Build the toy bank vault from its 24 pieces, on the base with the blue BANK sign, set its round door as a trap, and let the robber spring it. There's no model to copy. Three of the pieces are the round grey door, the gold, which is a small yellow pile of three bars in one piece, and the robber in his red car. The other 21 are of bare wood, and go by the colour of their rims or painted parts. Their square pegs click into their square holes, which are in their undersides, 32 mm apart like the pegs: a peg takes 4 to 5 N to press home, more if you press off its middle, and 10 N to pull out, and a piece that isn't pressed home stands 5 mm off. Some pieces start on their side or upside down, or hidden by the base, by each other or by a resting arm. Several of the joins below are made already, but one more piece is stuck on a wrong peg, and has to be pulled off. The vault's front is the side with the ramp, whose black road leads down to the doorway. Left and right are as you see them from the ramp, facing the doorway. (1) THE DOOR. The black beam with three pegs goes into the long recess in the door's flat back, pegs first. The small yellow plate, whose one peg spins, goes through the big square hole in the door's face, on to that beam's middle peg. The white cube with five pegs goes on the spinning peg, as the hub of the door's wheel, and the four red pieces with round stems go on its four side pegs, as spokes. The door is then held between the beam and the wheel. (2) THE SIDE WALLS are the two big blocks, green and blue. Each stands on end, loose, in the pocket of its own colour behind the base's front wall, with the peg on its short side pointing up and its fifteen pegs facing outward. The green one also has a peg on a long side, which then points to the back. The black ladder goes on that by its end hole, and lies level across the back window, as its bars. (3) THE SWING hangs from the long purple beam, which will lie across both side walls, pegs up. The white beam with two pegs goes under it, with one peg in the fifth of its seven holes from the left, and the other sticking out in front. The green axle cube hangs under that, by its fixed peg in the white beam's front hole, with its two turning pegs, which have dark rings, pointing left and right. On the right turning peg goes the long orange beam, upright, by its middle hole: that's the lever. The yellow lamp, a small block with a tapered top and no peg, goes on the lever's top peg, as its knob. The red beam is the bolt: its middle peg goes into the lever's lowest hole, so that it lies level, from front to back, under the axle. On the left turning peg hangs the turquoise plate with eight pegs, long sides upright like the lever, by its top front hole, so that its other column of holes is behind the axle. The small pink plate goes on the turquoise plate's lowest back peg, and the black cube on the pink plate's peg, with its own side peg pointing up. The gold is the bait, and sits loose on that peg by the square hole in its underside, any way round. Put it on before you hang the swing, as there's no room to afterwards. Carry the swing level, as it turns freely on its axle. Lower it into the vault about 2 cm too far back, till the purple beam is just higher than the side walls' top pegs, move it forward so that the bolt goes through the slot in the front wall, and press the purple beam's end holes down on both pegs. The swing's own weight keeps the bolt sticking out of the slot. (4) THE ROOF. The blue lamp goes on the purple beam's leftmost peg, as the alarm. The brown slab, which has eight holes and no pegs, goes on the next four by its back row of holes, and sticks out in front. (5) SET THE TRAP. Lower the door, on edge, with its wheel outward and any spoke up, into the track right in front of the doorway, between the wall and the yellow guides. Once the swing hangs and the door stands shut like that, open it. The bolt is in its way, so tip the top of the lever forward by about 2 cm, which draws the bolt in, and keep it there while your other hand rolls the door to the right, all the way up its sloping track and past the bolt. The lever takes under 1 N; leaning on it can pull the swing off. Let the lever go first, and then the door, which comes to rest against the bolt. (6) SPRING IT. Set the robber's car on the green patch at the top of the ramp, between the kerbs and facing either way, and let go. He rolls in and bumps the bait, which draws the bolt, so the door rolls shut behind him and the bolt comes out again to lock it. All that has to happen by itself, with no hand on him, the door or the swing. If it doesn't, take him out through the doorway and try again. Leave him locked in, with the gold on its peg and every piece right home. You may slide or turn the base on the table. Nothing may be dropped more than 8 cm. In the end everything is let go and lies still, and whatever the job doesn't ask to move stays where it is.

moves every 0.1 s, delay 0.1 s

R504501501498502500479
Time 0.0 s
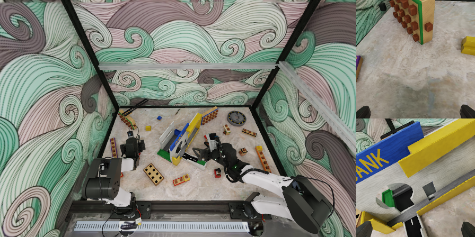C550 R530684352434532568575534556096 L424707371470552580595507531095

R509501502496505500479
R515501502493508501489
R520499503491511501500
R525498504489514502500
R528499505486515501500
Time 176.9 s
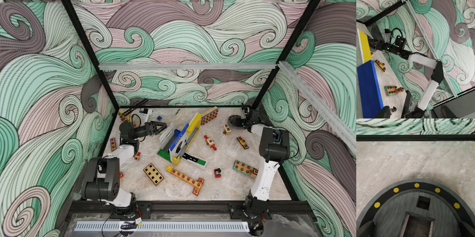C550 R613708421495562579600503504090 L485649361597491524503411455053

R504431511519500497490
R504435512519500498490
R504440513518500498490
R504444513517500498490
R504446513516499498490
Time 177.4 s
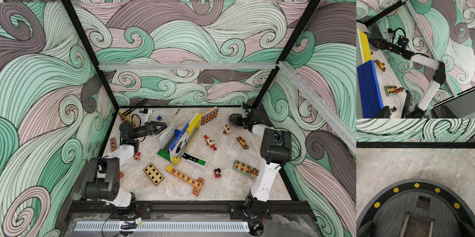C550 R613704420496559580600503504090 L485649361597491524503411455053

R504446513516499498490
R504446513516500498490
R504446513516500498490
R504446513516499498490
R504446513516499498490
R504446513516499498490
R504446513516500498490
R504446513516500498490
R504449513516500498490
R503454512514499498490
R503459511513499499490
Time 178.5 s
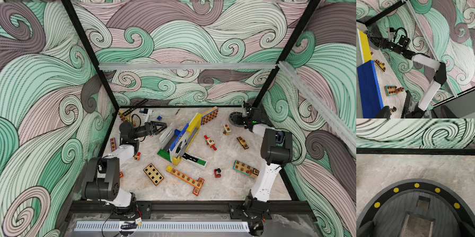C550 R613700421496556583600502504090 L485649361597491524503411455053

R503461510512500499490
R503461510512500499490
R503461510512500499490
R503461510512500499490
R503461510512500499490
R503461510512500498490
R504461510512500498490
R503463509511500499490
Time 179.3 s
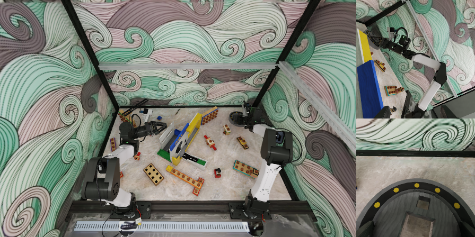C550 R613699421496555583600502504090 L485649361597491524503411455053

R503468508510500499490
R503471508509500499490
R503472507508500499490
R502472507508499499490
R502472507508499499490
R502472507508500499490
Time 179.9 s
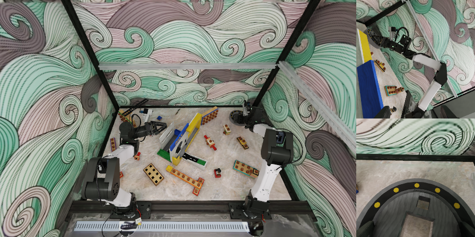C550 R614697422496554584600502504090 L485649361597491524503411455053

R502472508508500499490
R502472507508500499490
R502473507508500499490
R502472507508500499490
R502472507508500499490
R502472507508500499490
R500500500500500500490
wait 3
R501492502502500500490
R502479506506500499490
R502472507508500499490
R502473507508500499490
R502473507508500499490
R502475507508500499490
R502478507507500499490
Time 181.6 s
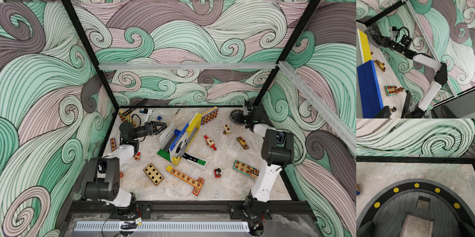C550 R614696422496553585600502504090 L485649361597491524503411455053

R502479506506500499490
R502480506506500499490
R502480506506500499490
R502480506506500499490
R502480506506500499490
R502480506506500499490
R502481506506500499490
R502483506505500499490
R501487505504500499490
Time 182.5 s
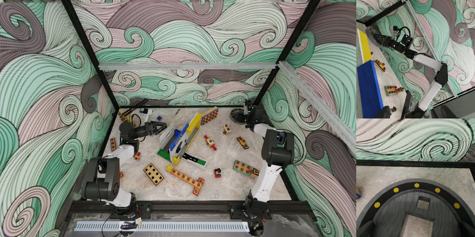C550 R614693423496550586600501504090 L485649361597491524503411455053

R501493503
R500496502
R500497502
R500497501
R500497502
R500497502
R500497502
R500497502
R500497501
R500497501
R500497501
R500498501
R500497493500497499490
R499496485500494499490
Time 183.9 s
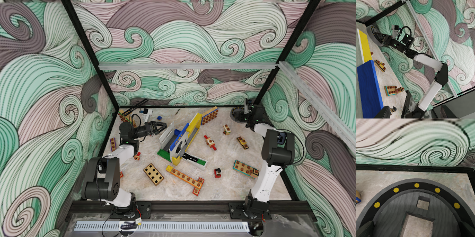C550 R614691423496548588600500504090 L485649361597491524503411455053

R498496472499490498490
R496501460498487497490
R493507454496484496490
R490511451495482496490
R488514458494482496490
